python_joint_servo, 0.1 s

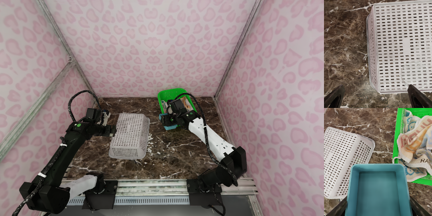R joints 30 83 76 -43 -6 16, 331 -95 226, 48 40 -78, 34 -90 -26, 75. L joints -7 64 65 -60 -1 0, 272 271 208, 46 -5 -89, -12 -99 -1, 96. Camera -120 -61 904, 63 0 -78, -1 -100 0
right.servo_j([0.520, 1.445, 1.327, -0.758, -0.111, 0.275])
right.gripper.move(0.075)
left.servo_j([-0.119, 1.116, 1.129, -1.047, -0.014, -0.004])
left.gripper.move(0.096)

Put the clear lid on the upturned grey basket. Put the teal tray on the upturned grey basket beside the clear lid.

right.servo_j([0.604, 1.541, 1.405, -0.689, -0.060, 0.204])
right.gripper.move(0.069)
left.servo_j([-0.071, 1.098, 1.154, -1.070, -0.003, -0.001])
left.gripper.move(0.097)
